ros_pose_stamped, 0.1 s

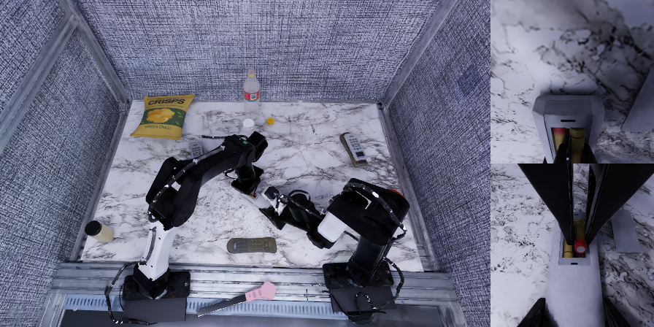R 242 -50 14, 56 66 -51, 76 -65 0, 44. L 288 -4 35, -16 -19 -97, 76 -65 1, 9. Camera -100 20 882, 51 0 -86, -5 -100 -3
right_pose: {position: {x: 0.2416, y: -0.0505, z: 0.0140}, orientation: {x: -0.788, y: -0.365, z: -0.452, w: 0.207}}
right_gripper: {position: 0.0441}
left_pose: {position: {x: 0.2881, y: -0.0040, z: 0.0348}, orientation: {x: 0.903, y: 0.412, z: -0.112, w: 0.055}}
left_gripper: {position: 0.0093}

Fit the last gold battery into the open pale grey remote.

right_pose: {position: {x: 0.2415, y: -0.0503, z: 0.0141}, orientation: {x: -0.787, y: -0.365, z: -0.451, w: 0.208}}
right_gripper: {position: 0.0204}
left_pose: {position: {x: 0.2881, y: -0.0041, z: 0.0345}, orientation: {x: 0.903, y: 0.412, z: -0.112, w: 0.054}}
left_gripper: {position: 0.0000}
